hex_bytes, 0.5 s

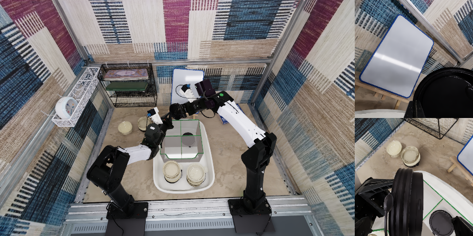R 15 589 551, -68 65 33, 64 31 70, 92. L -55 637 567, 38 -7 92, 70 -63 -34, 1. Camera 891, -2 77 64, 100 2 0

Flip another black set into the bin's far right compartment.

8067FB8018008008000007FD7F68097FD8087FDFFF
